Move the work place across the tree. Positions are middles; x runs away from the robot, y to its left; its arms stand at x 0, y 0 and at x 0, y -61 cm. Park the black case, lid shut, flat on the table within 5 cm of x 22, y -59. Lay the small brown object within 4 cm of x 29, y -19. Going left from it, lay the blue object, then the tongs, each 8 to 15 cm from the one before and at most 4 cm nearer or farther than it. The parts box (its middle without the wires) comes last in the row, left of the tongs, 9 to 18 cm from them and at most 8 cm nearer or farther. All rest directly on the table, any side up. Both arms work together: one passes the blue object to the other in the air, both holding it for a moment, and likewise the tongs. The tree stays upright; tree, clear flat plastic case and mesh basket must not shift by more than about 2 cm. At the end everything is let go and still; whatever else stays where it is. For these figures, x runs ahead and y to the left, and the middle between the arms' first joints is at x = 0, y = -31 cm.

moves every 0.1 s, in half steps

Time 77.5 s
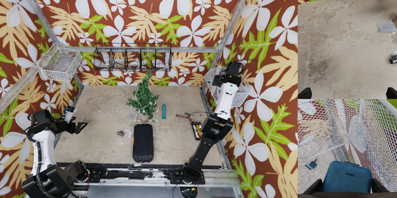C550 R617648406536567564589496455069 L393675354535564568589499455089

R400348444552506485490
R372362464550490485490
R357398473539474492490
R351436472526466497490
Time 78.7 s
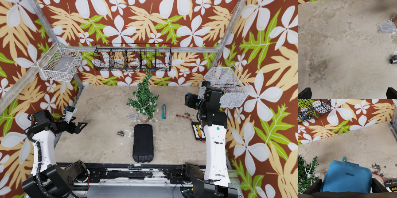C550 R555639366489552585594533492069 L393675354535564568589499455089

R367502395513470571490 L529490492503506493500
R366496408509470572490 L556480486505512487500
R366494426501474571490 L600466472510522478500
R369494440493476573490 L631456464511530467500
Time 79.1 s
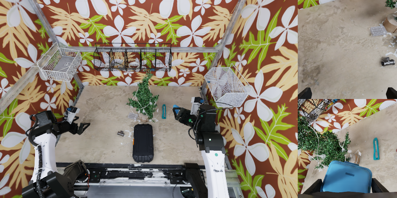C550 R534644348460544580578562505069 L402671352543560568586498448089

R370492456487480572490 L647450459510532461500
R375494469481484572490 L647448459510530459500
R376488485476490571490 L643444463509528457500
R379480497474494571490 L639440470511526457500
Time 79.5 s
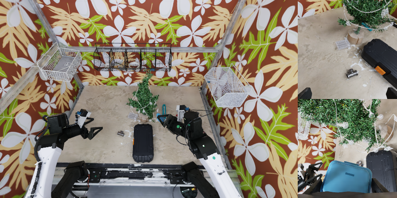C550 R511650340434540564554584502069 L427665343567546559570487430089

R377472508470496572490 L634436478511524457500
R376472514469496574490 L628434485512518459500
R372470515467494575490 L625428492514514460500
R370464511470492578490 L625420494518510457500
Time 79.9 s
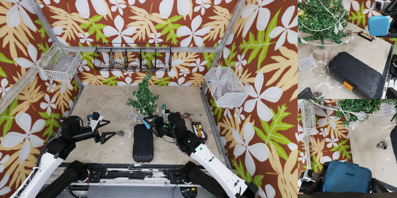C550 R491656339420535549530594482069 L451659334585531542549478416089

R386450510477494572490 L605422504518504461500
R404442508484496567490 L586428512517500464500
R444426508497500552490 L546440525515492472500
R471424508506502540490 L520452524512488479500
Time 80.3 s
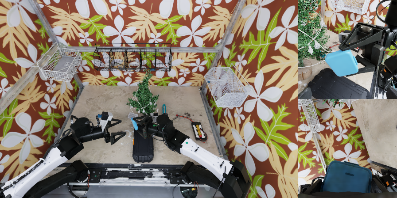C550 R477657340413524542510594467069 L465654332591519536540475412089

R489432506510504529490 L502462520509488486500
R495448503510502520490 L501470512508490488500
R496458501509502514490 L500476510507494492500
R496464501511502512490 L502478508507494492500
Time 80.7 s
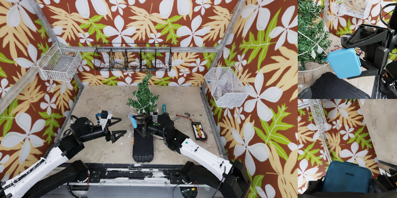C550 R477654340412519543504594467069 L465652334591517539542475413089

R496466501510502510490 L500480508507494492500
R496466501510502510490 L500480508507494492500
R496468499510502510490 L501482506507494494500
R496468499510502510490 L499482506507496494500
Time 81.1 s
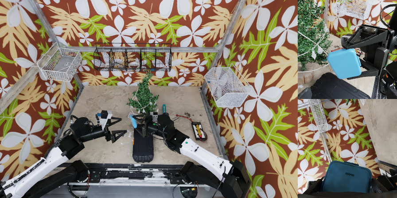C550 R477654340412519544504595468069 L465652334591516539542475413089

R496468499510500510490 L499482506507496494500
R496468499510500510490 L499482506507496494500
R498468500510500510490 L501482506507496494500
R498468500510500510490 L501482506507496494500
R498468500510500510490 L501482506507496494500
R496468499510500510490 L499482506507496494500
R496468499510500510490 L529484520493494487500
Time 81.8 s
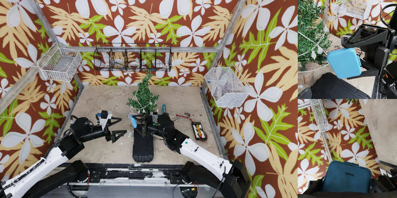C550 R476653340412518544503595468069 L465652334591516539542475413089

R498472500508502509490 L557486535482492481500
R498474498508500507490 L579484546472492475500
R498476498506500507490 L586480557468488474500
R498476498508500507490 L559452549484486473500
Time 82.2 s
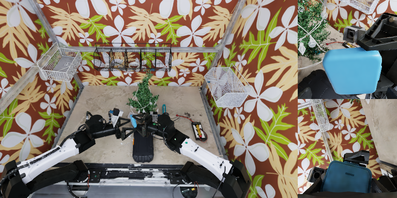C550 R476653341412517544503595469069 L477660339591523536542457420089

R498476498508500507490 L536428533500488471500
R498476498508500507490 L517426521509490476500
R498476498508500507490 L510438516510492481500
R498476498508500507490 L509450512509492486460
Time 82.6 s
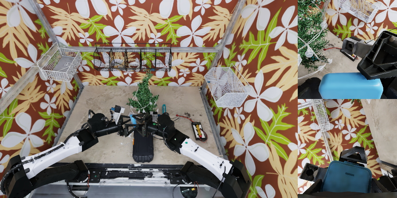C550 R476652341412516544502595469069 L480656341591518538541453422080

R498478498506500507490 L506456511508494488460
R500482498505500505490 L506458511508494490460
R500484498505500505490 L505462513508494490460
R500484498503500505490 L505462513508494490460
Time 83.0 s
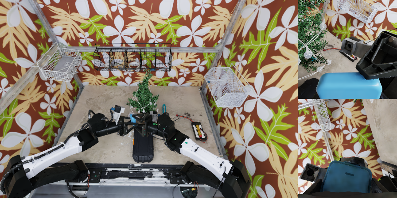C550 R476652341412516544502595470068 L480656341591517538541453422056

R500484498503500505490 L505462513508494490460
R500484498505500505490 L505462513508494490490
R500484498505500505490 L505460513508494490490
R498484498503500505490 L505462513508494490490
R497486497 L503464512506494491490
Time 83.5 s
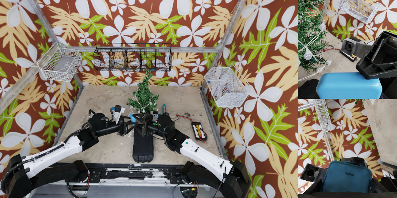C550 R477652341412515545501595470068 L480655341591517538541454421056

R497486497503498503521 L502464510506494491490
R497486497503498503521 L502464510506494491490
R497486497503498503518 L502464510506494491490
R497490497 L501474506505496493490
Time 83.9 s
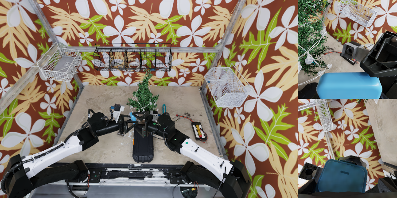C550 R476651341412514545501596471088 L480653342591514540542454422056

R497492497 L500482502505498495490
R497494497 L502486500
R529490482 L475486487
R560488465 L446486477502500500490
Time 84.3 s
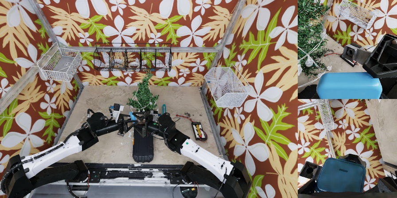C550 R478649340412512545499596473088 L479651342590512541542454422056

R594496464507502484500 L419508476500500518490
R609514473509504465500 L403544484494498538490
R603542492512506440500 L409590497487500562490
R595554502513506426500 L416608501481504576490
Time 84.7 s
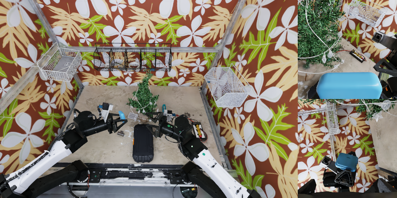C550 R496644338417516554508598483088 L465651343585523547552461424056

R590556507517506417500 L416612499481506582490
R593560505519506414500 L413616496479508584490
R597560504520506412500 L410620493477508583490
R602556507522508411500 L409618493477506583490
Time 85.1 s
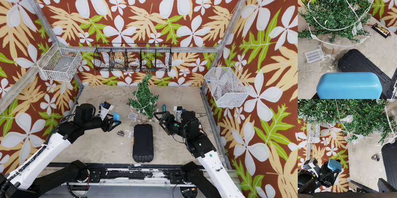C550 R510649341432537563543590493088 L452664348569556545565477428056

R603552511522508411500 L405614496474504579490
R603546515522508411500 L403608498472502578490
R603544521519508414500 L404604502466500573490
R600542528517508417500 L406600502462498570490
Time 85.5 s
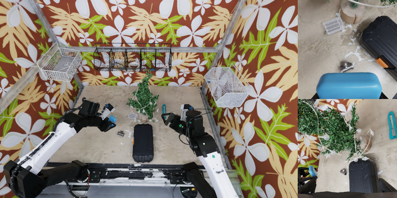C550 R525654345455550573574568499088 L440678351544582537572492431056

R594546537510506420500 L409600505454494563490
R587548545504506423500 L411596505449490560490
R580554561495504429493 L413596504447488556490
R574556570490502435493 L416594501444488553490
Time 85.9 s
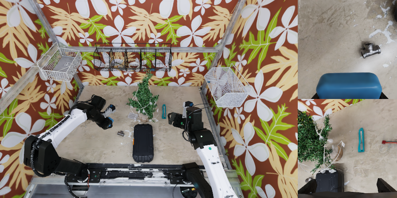C550 R537663354477562575592538497083 L429693357516597518578498437056

R562560591480500443490 L431598492453490541490
R550558608473500451493 L445600483464494530490
R534564630461498461488 L464588473476498520490
R528576639450500468491 L475580471484500512490
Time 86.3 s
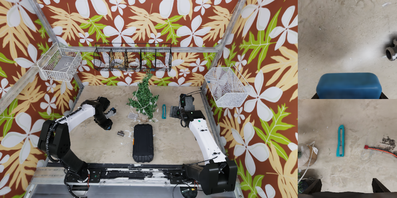C550 R542677373492579561599515493069 L424707359503600504580500440056

R524582640443502473487 L482556471487500507490
R524590630435502475491 L484532475489500504490
R521596610431502476489 L487516476489500504490
R517600590429502476493 L486514470487500505490
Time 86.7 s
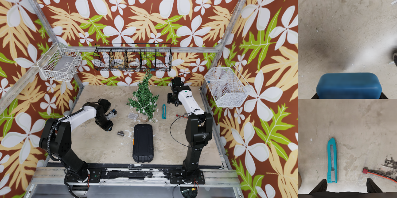C550 R543690403502592539599502490054 L424711360502600506580501440056

R502598547439502484495 L483514467485500505490
R486594511449500492500 L483514467485500505490
R469584478461500500500 L484514465485500505490
R451576482472500504500 L484514465485500505490
